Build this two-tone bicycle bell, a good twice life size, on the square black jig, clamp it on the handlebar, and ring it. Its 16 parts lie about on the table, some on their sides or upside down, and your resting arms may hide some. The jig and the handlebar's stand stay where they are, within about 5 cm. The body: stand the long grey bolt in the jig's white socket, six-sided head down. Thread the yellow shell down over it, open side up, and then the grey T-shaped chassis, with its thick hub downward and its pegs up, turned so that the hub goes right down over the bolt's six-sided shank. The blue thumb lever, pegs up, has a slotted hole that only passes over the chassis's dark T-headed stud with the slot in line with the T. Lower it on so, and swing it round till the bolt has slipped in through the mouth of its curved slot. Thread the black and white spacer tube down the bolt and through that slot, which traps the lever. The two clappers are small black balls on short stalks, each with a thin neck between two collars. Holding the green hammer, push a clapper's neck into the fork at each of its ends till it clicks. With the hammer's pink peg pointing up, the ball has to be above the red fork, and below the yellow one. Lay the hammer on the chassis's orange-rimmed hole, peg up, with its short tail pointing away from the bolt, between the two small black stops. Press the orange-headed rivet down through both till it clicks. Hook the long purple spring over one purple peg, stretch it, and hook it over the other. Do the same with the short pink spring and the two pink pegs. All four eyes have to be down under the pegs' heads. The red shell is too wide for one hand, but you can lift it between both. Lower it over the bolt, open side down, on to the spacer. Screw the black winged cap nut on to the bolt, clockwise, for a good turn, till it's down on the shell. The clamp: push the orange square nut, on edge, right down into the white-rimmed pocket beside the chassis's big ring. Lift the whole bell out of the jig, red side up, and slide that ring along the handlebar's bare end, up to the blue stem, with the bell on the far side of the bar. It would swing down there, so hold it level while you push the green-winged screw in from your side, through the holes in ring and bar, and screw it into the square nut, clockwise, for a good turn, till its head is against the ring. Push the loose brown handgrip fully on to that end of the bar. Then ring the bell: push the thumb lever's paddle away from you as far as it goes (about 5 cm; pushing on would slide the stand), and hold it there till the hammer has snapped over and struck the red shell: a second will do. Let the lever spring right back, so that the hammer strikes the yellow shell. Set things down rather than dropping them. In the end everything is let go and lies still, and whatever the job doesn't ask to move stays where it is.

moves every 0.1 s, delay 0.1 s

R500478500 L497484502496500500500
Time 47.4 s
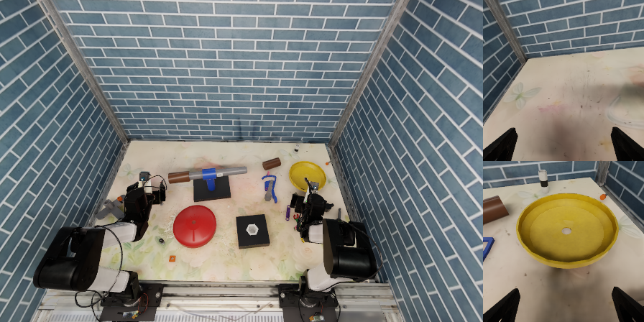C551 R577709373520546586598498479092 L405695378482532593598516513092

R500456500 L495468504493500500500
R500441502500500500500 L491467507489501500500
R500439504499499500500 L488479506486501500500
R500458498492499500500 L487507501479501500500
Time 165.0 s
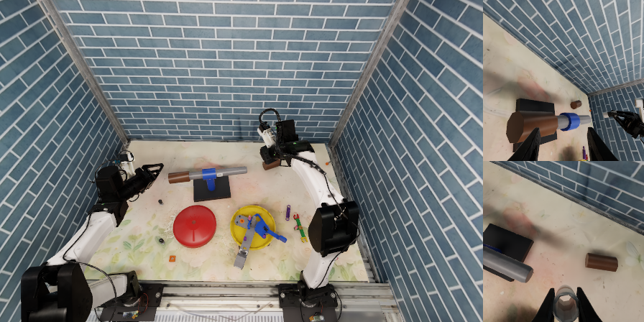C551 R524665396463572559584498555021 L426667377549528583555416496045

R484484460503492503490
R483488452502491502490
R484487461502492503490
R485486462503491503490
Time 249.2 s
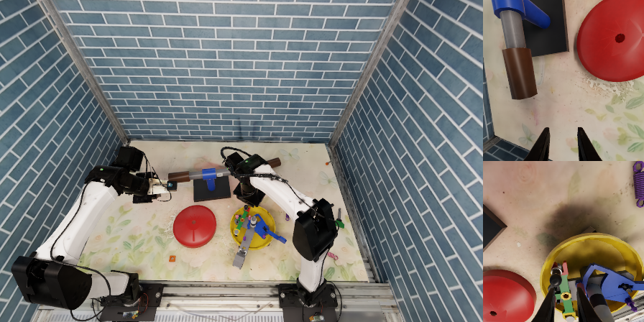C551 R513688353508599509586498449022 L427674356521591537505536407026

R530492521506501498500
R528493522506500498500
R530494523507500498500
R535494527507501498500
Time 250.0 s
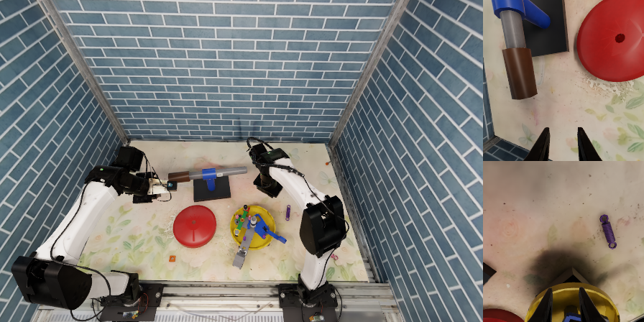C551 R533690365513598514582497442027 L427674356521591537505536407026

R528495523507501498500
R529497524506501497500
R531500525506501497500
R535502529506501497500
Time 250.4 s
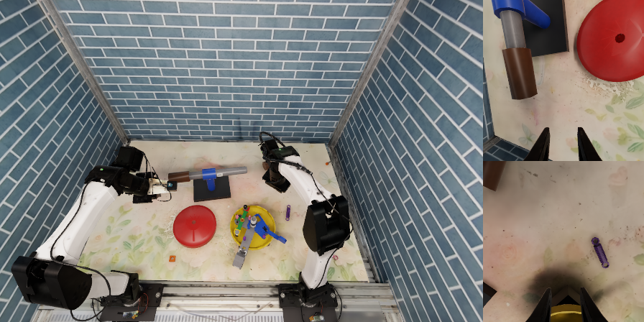C551 R542689372516597518580498439028 L427674356521591537505536407026

R528503525505501497500
R528506526504501496500
R530506528505501496500
R534505532506501496500
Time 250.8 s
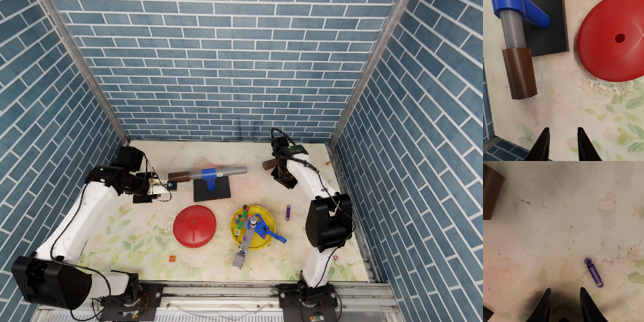C551 R551691377519596521577498437028 L427674356521591537505536407026

R528501527506501497500
R529499529507501497506
R530499533507501497506
R534500538508501497500
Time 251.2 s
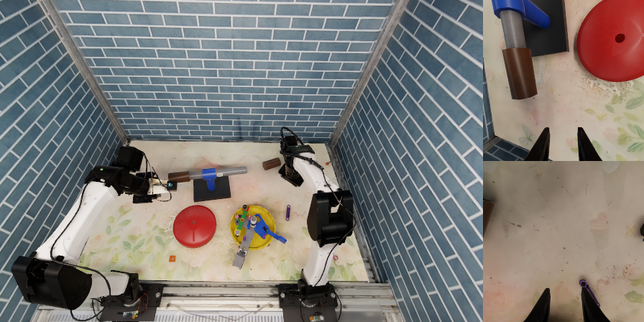C551 R560694383522595522575498434032 L427674356521591537505536407026

R528499531507501497500
R530500530507501497500
R531499532508501496500
R536501537508502496500
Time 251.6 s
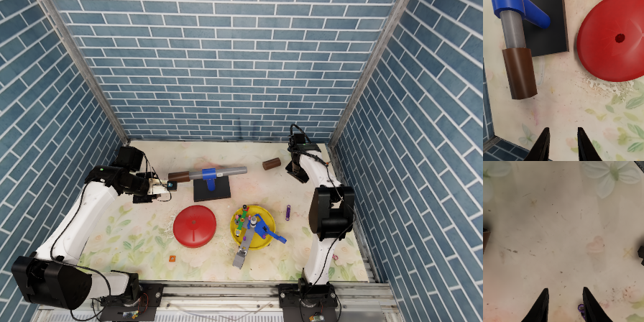C551 R569696390525594525573498432033 L427674356521591537505536407026

R529500530507501497500
R531500530507502496500
R532499531508502496500
R537500537509502496500
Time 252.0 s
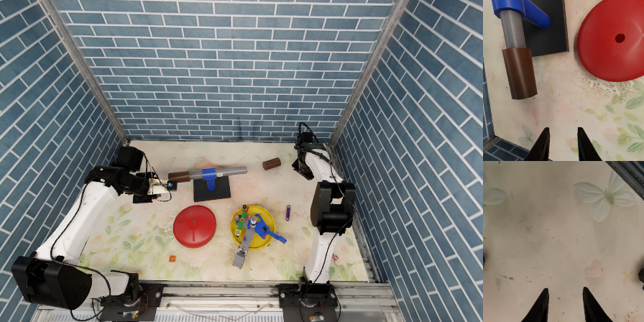C551 R579699397529592527570499429033 L427674356521591537505536407026

R528500530507501497500
R532501530507502496506
R534501532507502496506
R539502536508503495500
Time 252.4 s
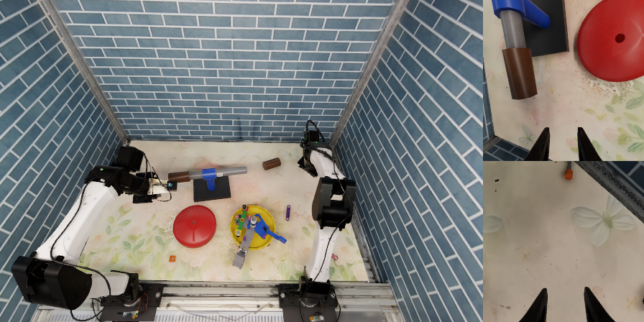C551 R586702403531590529568500427037 L427674356521591537505536407026

R530501529507501496500
R533502527507502496500
R534502529507502496500
R537503535508502495500
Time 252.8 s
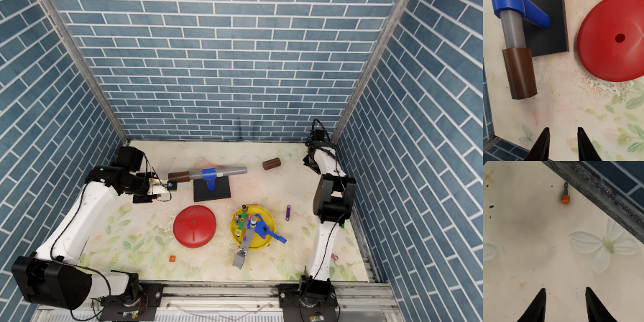C551 R595705409534588532566501425039 L427674356521591537505536407026

R531503528507502496500
R528503522506502496500
R525501520506501496500
R524498523506501496500
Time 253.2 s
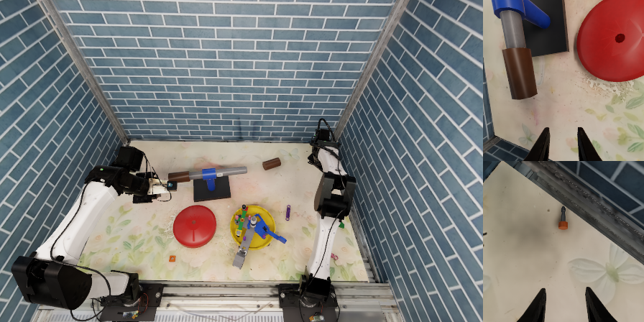C551 R603708415537587533564502423039 L427674356521591537505536407026

R522499521506501497500
R521500518505501497500
R518500513504501497500
R517499513504501497500
